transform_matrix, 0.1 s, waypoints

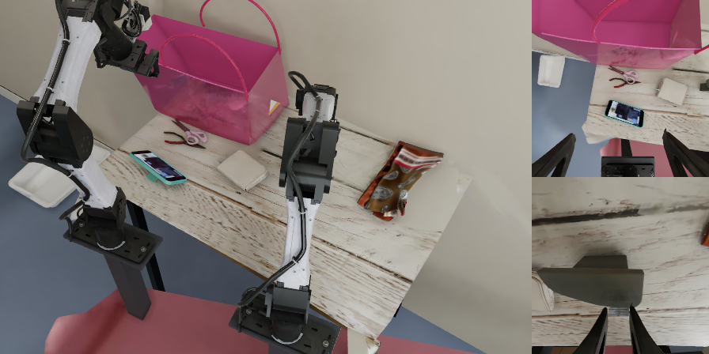R 363 -110 87, -1 0 -100, -9 -100 0, 21. L 270 307 323, 48 3 -88, 9 -100 1, 92. Camera -449 -423 1064, 58 31 -75, 48 -88 1
right matrix: 0.996 -0.094 -0.010 0.363 -0.094 -0.996 0.003 -0.110 -0.010 -0.002 -1.000 0.087; gripper: 0.021
left matrix: 0.872 0.093 0.481 0.270 0.088 -0.996 0.033 0.307 0.482 0.014 -0.876 0.323; gripper: 0.092

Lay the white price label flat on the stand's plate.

right matrix: 0.995 -0.098 -0.022 0.361 -0.098 -0.995 0.024 -0.106 -0.024 -0.022 -0.999 0.078; gripper: 0.015
left matrix: 0.871 0.093 0.482 0.270 0.089 -0.996 0.033 0.307 0.483 0.014 -0.876 0.323
